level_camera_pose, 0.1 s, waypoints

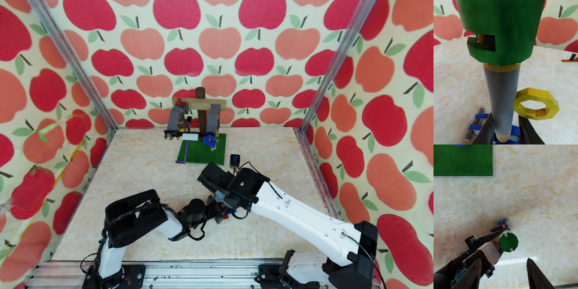R 52 582 287, 7 85 52, 99 -2 -11, 52. L 56 737 305, 86 21 47, 48 0 -88, 28. Camera 798, 0 76 65, 100 0 0
R513646322507585552599498489052 L514684326586521547548500412028

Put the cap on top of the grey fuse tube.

R513646322507585552599499489054 L513684328584519551552500415027
